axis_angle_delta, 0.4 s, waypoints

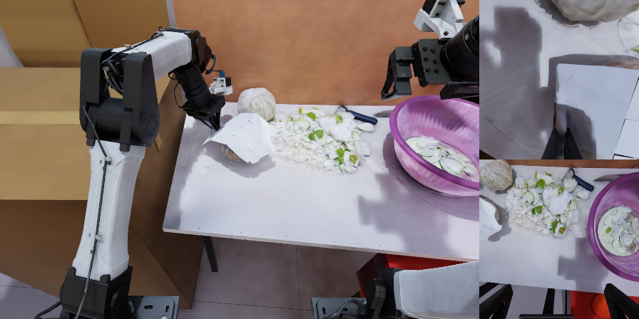R 280 -275 303, 44 0 -90, 1 -100 0, 95. L 463 83 60, -2 -29 -96, -52 -82 26, 8. Camera -76 7 555, 65 1 -76, 1 -100 -1

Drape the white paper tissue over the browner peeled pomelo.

right position: 0.0 0.0 0.0
left position: 0.9 -0.1 1.1; rotation: -0.48 -0.87 0.12 3.3; gripper: 0.0
